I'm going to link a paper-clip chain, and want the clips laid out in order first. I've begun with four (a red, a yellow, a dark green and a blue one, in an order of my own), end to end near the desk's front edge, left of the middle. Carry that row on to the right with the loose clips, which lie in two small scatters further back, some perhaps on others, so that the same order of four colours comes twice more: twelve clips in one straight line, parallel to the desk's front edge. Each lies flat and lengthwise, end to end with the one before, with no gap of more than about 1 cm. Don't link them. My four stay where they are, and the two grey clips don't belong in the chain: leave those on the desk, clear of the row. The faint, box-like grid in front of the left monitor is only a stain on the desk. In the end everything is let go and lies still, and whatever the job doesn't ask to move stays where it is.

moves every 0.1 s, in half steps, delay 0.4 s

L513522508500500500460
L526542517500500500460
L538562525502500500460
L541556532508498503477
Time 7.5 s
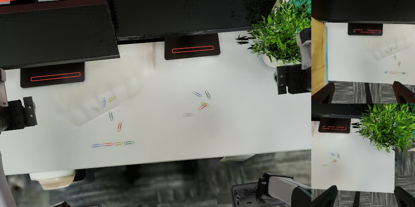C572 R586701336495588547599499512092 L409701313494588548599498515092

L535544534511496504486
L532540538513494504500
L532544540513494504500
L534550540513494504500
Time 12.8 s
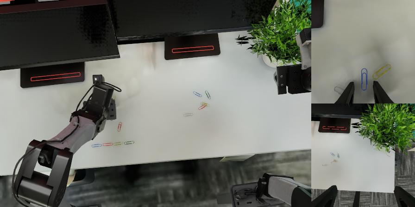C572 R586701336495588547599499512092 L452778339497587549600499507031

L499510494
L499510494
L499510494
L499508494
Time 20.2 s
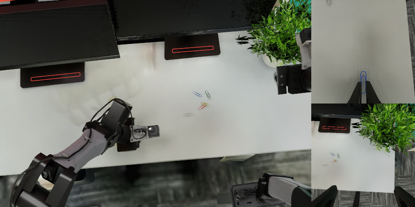C572 R586701336495588547599499512092 L485776309550586508508505400008

L495506491
L495506493
L495506495
L497506495
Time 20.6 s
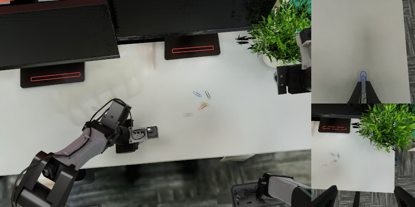C572 R586701336495588547599499512092 L484777307550587504507500400008

L498504498
hold
hold
hold
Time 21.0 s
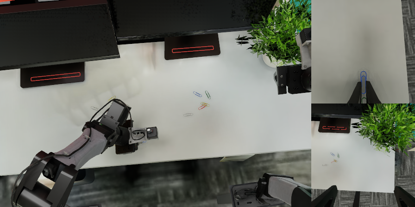C572 R586701336495588547599499512092 L484777306550587503507499400008

hold
L500500500500500500523
L500500500500500500523
L500500500500500500518
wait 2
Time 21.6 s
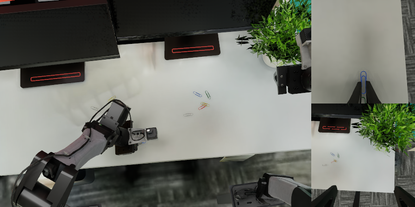C572 R586701336495588547599499512092 L484778306549587503508499400010

hold
L501492504
L505484509
L505470509
L505454509
L503442515504484499500
L502434521507468497500
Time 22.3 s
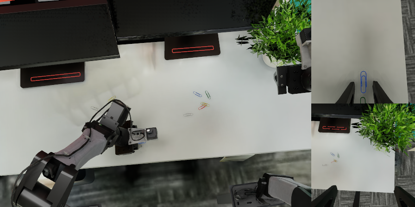C572 R586701336495588547599499512092 L484778306549587503508499400030

L499436528509454497500
L491448531508444499500
L479468529504438503500
L472476532503436505500
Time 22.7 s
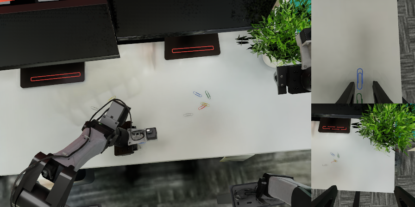C572 R586701336495588547599499512092 L483776304548588501510496401030

L472474542510436502500
L473470550514436500500
L470474556516434501500
L467478561516434501500
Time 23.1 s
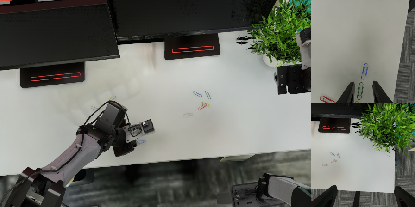C572 R586701336495588547599499512092 L481771306547588511533494406030

L467484563516432501500
L465486561518432499500
L465486563520432500500
L467486559520436500500
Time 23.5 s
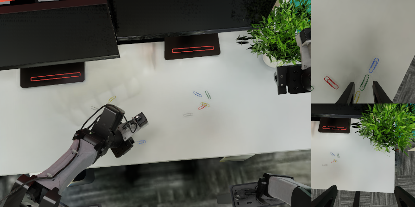C572 R586701336495588547599499512092 L476771308539590521558493419030

L476480557520448500500
L480480553520450500500
L482484548518454499500
L482490544516454501500
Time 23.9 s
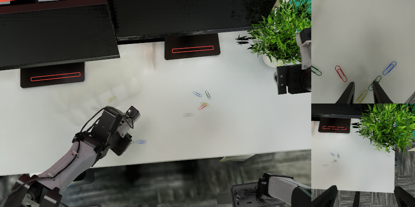C572 R586701336495588547599499512092 L471773311530591529578495437030

L483496540516452503500
L486500536516452503500
L492498535516454503500
L496490532518464501500
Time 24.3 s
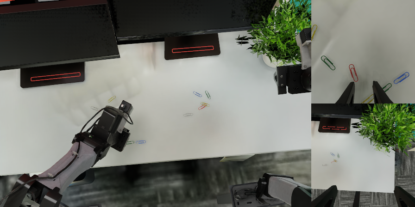C572 R586701336495588547599499512092 L468773315523590537589496455030

L496486532518474501500
L500480533518484499500
L501480531518488501500
L501480529516490501500
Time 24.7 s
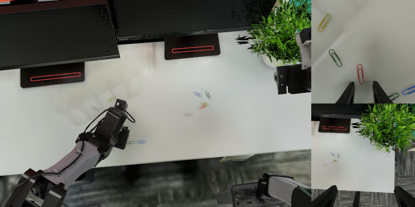C572 R586701336495588547599499512092 L466776316514591539596497472030

L501480527516492501500
L502482525514494502500
L503486519512496502500
L502488513508498501500
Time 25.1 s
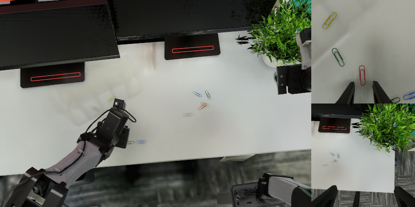C572 R586701336495588547599499512092 L466776317512590541597497478030

L503492509
L501494504
L502496502
L502496502
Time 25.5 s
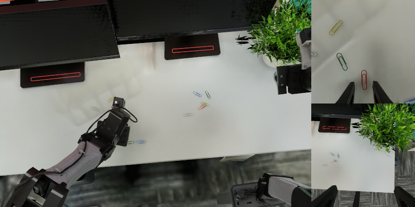C572 R586701336495588547599499512092 L466775319509588546598500481030

L502496502
L502496502
L502496502
L502496502
L502496502
L502496502
L502496502
L502496502
L502504498
L503512496
L503518496
L501526496
L497534491
L494542487
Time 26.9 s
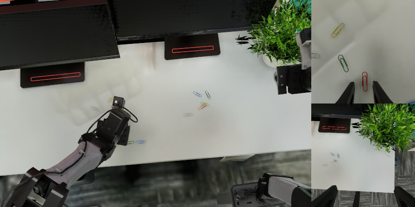C572 R586701336495588547599499512092 L466775320509588547598500481030

L493540483493500503500
L491536480493500503500
L491530480493500503500
L490530478493500503500
